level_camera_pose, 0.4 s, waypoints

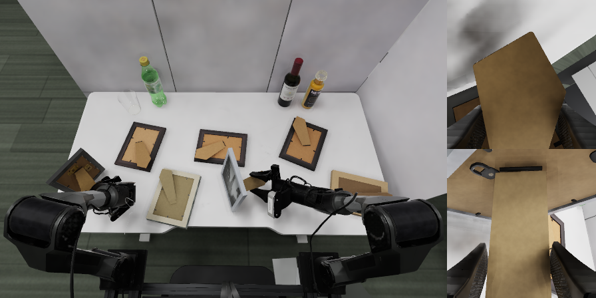R 94 743 244, -82 44 36, -6 -70 71, 49. L -441 765 222, -78 59 22, -51 -39 -77, 57. Camera 848, -1 90 44, 100 1 0
R524686311418544536494430571049 L390691305422559522449461423057

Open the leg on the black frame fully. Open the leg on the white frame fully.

R524690310418544537495430571007 L390695306423560522449463423016
